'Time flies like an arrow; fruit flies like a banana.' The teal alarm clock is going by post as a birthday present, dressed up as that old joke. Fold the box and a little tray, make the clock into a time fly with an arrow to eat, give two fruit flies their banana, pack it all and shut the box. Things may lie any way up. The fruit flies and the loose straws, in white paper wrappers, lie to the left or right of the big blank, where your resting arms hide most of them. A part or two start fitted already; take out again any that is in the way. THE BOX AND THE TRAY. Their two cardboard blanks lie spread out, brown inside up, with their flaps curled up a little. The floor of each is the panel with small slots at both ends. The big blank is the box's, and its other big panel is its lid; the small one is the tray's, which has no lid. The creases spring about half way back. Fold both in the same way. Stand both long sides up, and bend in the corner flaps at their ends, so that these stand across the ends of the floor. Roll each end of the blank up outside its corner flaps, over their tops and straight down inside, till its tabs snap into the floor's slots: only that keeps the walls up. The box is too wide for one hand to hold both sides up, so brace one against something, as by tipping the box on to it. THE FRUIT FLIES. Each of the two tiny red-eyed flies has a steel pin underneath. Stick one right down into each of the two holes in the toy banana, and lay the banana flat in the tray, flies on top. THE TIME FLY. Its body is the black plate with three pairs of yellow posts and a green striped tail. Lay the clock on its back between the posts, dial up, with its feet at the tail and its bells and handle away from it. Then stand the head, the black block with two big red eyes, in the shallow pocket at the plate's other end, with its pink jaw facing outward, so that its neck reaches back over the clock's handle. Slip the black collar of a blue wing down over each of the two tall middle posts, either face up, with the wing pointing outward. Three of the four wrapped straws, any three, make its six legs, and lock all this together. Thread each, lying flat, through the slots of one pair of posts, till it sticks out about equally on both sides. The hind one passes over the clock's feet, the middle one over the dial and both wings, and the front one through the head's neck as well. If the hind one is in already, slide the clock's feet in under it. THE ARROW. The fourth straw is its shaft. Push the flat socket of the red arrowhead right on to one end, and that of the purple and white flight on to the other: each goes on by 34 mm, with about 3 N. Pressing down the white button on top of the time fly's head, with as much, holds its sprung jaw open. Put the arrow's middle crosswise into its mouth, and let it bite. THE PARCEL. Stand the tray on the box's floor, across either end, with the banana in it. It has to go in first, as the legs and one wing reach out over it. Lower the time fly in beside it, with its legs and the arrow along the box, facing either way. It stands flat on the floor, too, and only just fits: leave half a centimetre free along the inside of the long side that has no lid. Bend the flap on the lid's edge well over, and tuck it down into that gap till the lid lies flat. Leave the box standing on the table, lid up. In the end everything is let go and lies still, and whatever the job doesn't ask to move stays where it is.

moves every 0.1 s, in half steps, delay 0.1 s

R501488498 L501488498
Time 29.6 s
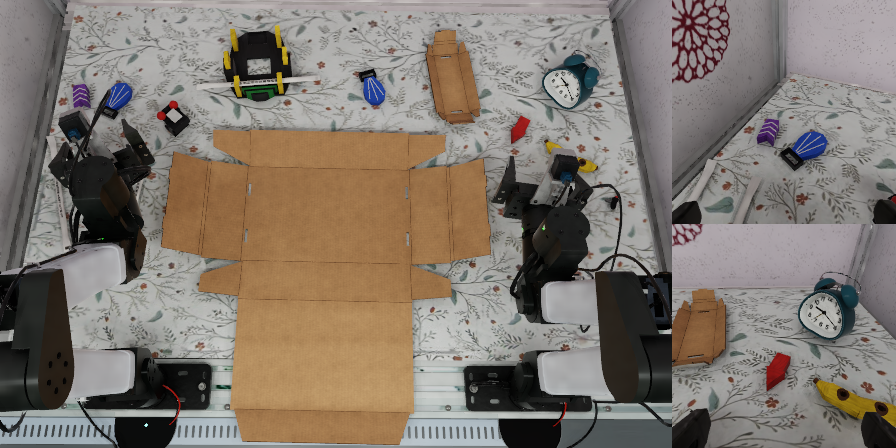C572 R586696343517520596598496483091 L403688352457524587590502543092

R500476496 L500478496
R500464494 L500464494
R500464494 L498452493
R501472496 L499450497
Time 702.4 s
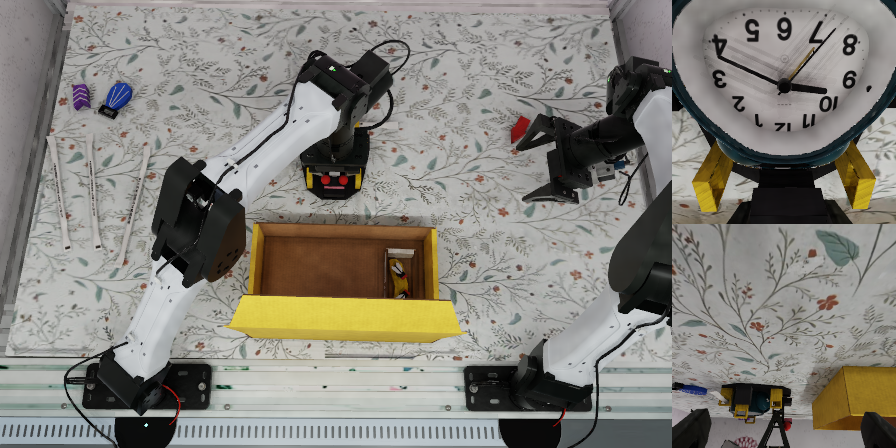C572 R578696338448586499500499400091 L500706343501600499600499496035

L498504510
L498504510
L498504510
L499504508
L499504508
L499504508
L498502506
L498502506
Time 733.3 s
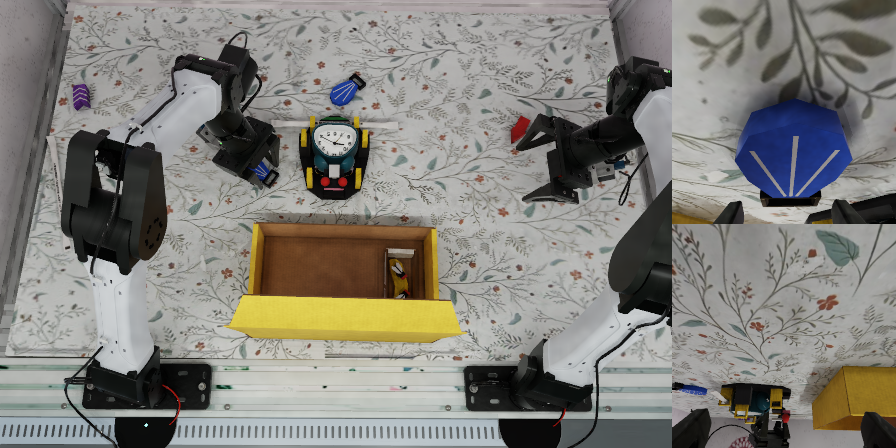C572 R578696338448586499500499400091 L470715344531593482555498584047

L510512497
L510508497
L508508497
L508508497
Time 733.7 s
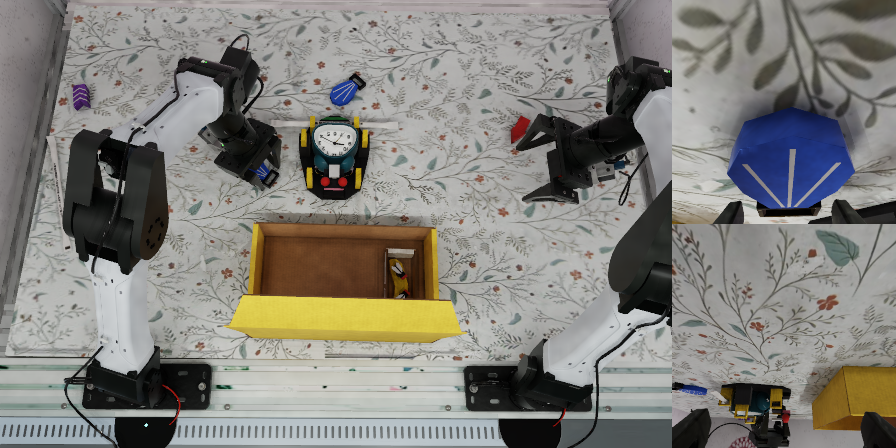C572 R578696338448586499500499400091 L470717344531593482555498584047

L508508495
L507508494
L507508494
L507506494
L508506495
L508506497
L508506497
L508506495
L508506497
L508506497
L508506497
L508506497
L508506497
L508504497
L504500500
hold
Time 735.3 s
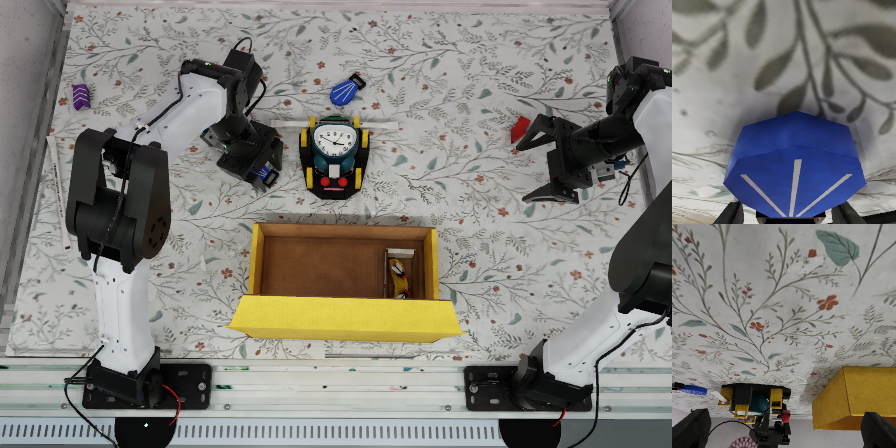C572 R578696338448586499500499400091 L471718344531593481554499584047

hold
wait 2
L499498502500502500495
L500498500500502500495
L499498502500502500490
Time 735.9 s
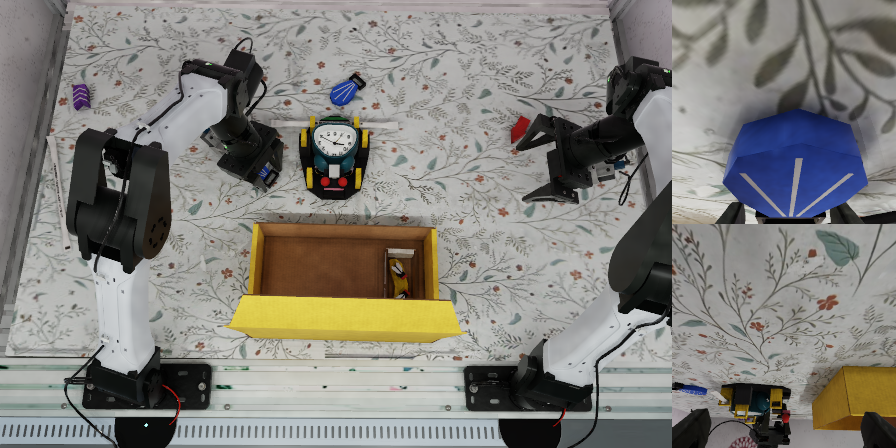C572 R578696338448586499500499400091 L471718344531593481554499584044

L499498502500502500490
L499498502500502500490
L500498500500502500490
L500498500500502500490
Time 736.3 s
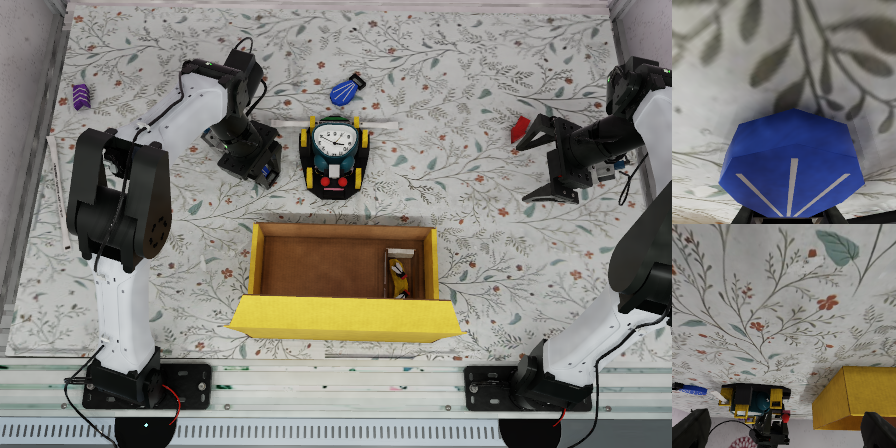C572 R578696338448586499500499400091 L471718344531593481554499584032

L498498499500502500495
L498498499500502500495
L498498499500500500495
L500498500500500500505
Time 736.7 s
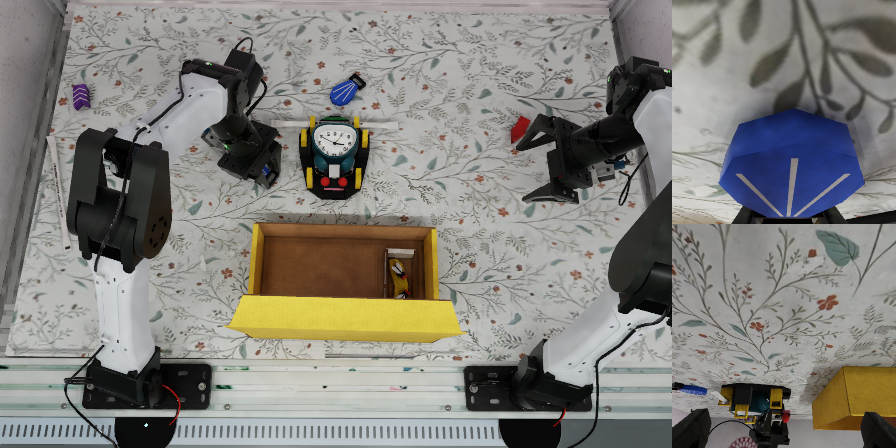C572 R578696338448586499500499400091 L471718344531593481554499584032

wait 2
L498452499
L498408499
L503370503499496502500
L507348505501490503500
L518372509499474504500
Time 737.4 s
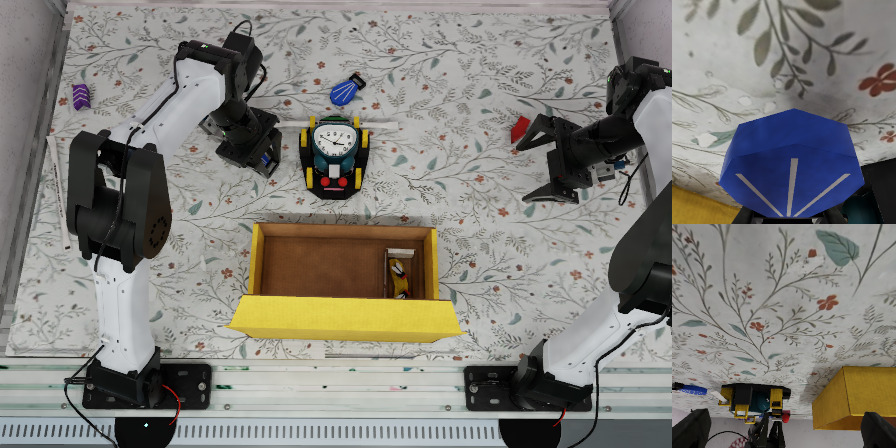C572 R578696338448586499500499400091 L472710346531593481554499584032

L528404511498462506500
L534438513495452507500
L537460520495448507500
L535474526494444504500
